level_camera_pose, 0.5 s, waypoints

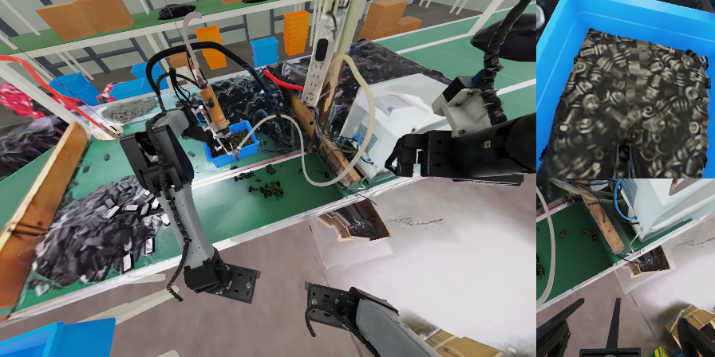R 261 248 167, 10 89 45, 98 -2 -18, 93. L -240 491 514, 52 77 37, 60 -2 -80, 12. Camera 550, -7 85 53, 100 8 0
R565562292510589545598498482093 L440623378552577537560498420012

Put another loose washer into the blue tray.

L437604374547574548566506425029
